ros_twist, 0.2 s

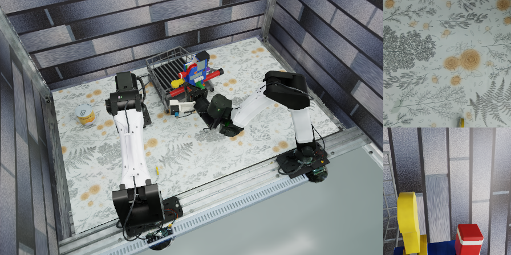R 348 41 213, 97 18 15, -14 -5 99, 0. L 225 273 233, 43 -1 -90, -1 -100 0, 19. Camera -344 303 955, 55 -22 -81, -38 -92 0

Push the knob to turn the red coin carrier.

right_twist: {linear: {x: 0.065, y: 0.020, z: 0.027}, angular: {x: 0.35, y: 0.05, z: 0.01}}
right_gripper: {position: 0.000}
left_twist: {linear: {x: 0.000, y: 0.000, z: 0.000}, angular: {x: 0.00, y: 0.00, z: 0.00}}
left_gripper: {position: 0.019}
